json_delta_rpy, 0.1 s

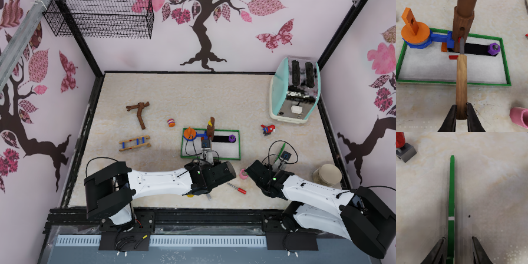R 193 -276 31, 57 -40 -72, -54 -84 3, 34. L 211 -7 96, 71 -14 -69, -3 -98 17, 13. Camera -120 42 918, 49 0 -87, 0 -100 0

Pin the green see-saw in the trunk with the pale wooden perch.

{"right": {"position": {"x": 2.0, "y": -1.2, "z": -2.4}, "rotation": {"roll": -0.1, "pitch": 0.0, "yaw": -0.2}}, "left": {"grip": 0.00}}
